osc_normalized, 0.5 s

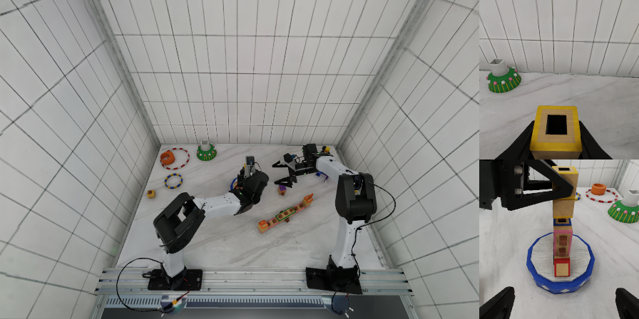R 411 -111 154, 2 94 -35, 100 -1 2, 91. L 408 24 199, 96 7 -26, 7 -100 -1, 31. Camera -129 61 893, 65 0 -76, 0 -100 0

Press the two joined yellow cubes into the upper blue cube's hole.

[-0.002, -0.003, -0.002, -0.001, 0.003, -0.008, -0.99, 0.001, -0.002, -0.034, 0.017, 0.005, -0.001, 1.00]
